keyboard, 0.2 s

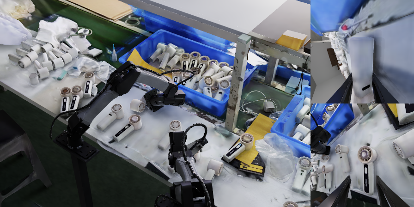R 123 1223 1137, 21 65 73, 57 53 -63, 57. L -47 1282 1550, -52 58 63, 41 81 -41, 40. Camera 1313, 0 64 77, 100 0 0

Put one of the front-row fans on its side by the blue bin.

R> x1 L> f1 x13
